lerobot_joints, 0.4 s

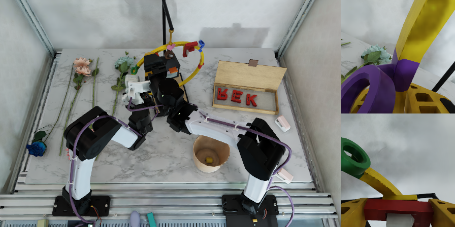R joints 52 102 72 36 29 -91, 404 58 325, 93 36 9, -7 -5 100, 58. L joints -39 118 45 76 -52 -19, 429 115 142, 98 21 3, 18 -91 37, 12. Camera -158 -9 950, 50 -1 -87, -1 -100 1
{"right_j1.pos": 52.3, "right_j2.pos": 102.2, "right_j3.pos": 72.4, "right_j4.pos": 35.9, "right_j5.pos": 29.2, "right_j6.pos": -91.4, "right_grip.pos": 62, "left_j1.pos": -39.2, "left_j2.pos": 117.6, "left_j3.pos": 45.2, "left_j4.pos": 76.4, "left_j5.pos": -52.2, "left_j6.pos": -18.6, "left_grip.pos": 13}

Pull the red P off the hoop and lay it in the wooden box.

{"right_j1.pos": 55.7, "right_j2.pos": 94.5, "right_j3.pos": 62.8, "right_j4.pos": 37.3, "right_j5.pos": 33.0, "right_j6.pos": -91.4, "right_grip.pos": 18, "left_j1.pos": -38.7, "left_j2.pos": 117.4, "left_j3.pos": 45.0, "left_j4.pos": 76.5, "left_j5.pos": -51.5, "left_j6.pos": -18.2, "left_grip.pos": 0}
